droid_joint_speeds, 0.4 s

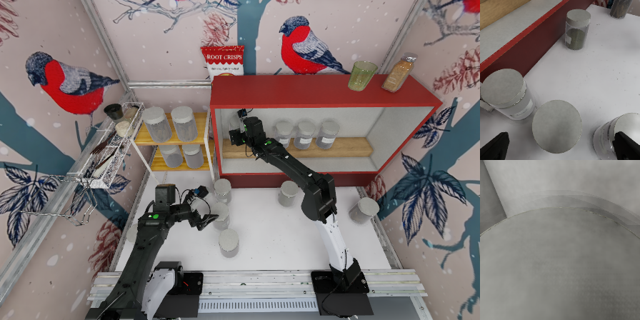R joints 36 135 131 -17 11 4, 568 68 278, 85 39 -35, 41 -91 -1, 80. L joints -1 51 37 -36 48 40, 226 179 193, 43 -74 -51, -86 -51 1, 92. Camera -123 66 883, 65 0 -76, -1 -100 0

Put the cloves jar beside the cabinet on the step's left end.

[0.02, 0.00, -0.10, 0.08, 0.02, 0.01, 0.20, 0.00, 0.00, 0.00, 0.00, 0.00, 0.00, 0.00]
